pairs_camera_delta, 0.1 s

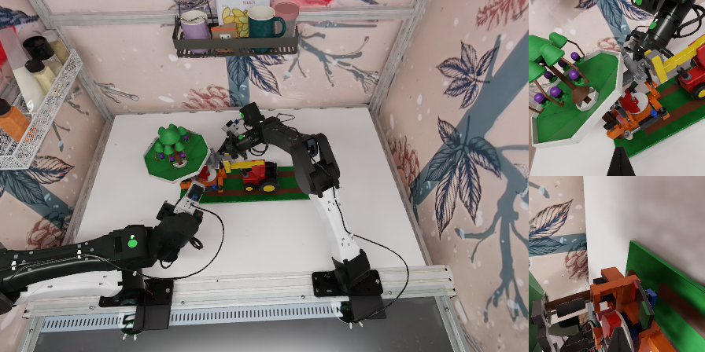R -163 -71 995, -87 40 29, 45 41 80, 0. L -207 53 780, 7 -63 77, 85 44 29, 0. Camera 893, 0 -55 -83

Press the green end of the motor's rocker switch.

R: position x=-2 y=+5 z=+15 rotation rx=-0.7 ry=+0.6 rz=+0.8 grip=+1 | L: position x=+0 y=+0 z=+0
